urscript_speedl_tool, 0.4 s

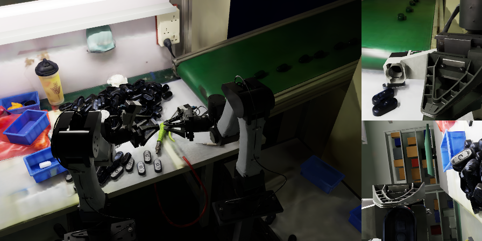R -51 796 876, -100 4 -4, 4 99 -12, 17. L -99 772 859, 86 5 51, 52 -5 -86, 56. Camera 935, 0 66 75, 100 0 0

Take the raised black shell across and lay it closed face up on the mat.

speedl(in_tool([0.030, -0.028, -0.098, -0.25, 0.40, 0.01]), a=5) # right
rq_move(209) # right
speedl(in_tool([-0.007, 0.016, -0.003, -0.01, -0.31, -0.01]), a=5) # left
rq_move(111) # left
